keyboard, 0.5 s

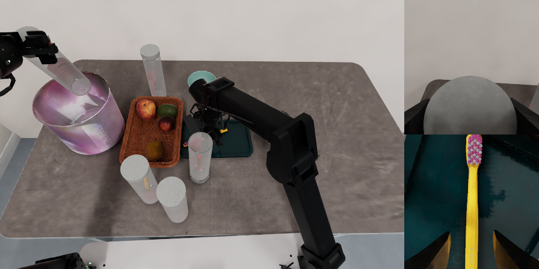R 27 660 410, -11 99 6, -42 -10 90, 35. L -360 293 411, -9 33 94, 100 0 10, 65. Camera 700, 2 85 53, 100 -2 0

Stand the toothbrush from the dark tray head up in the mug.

R> a1 f24 s1 x6 L> a20 f93 w54 k10 q4 l2 x40
